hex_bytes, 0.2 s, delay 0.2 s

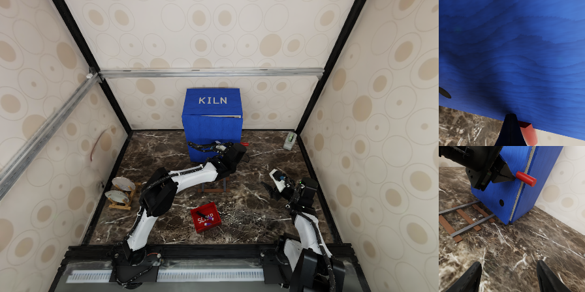R 223 744 427, -56 28 78, 74 -24 62, 60. L 81 713 589, 21 38 90, 32 -90 30, 0. Camera 907, 0 77 64, 100 0 0

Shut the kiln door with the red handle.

8008008008008008005D48008008007E97FA7F7FFF
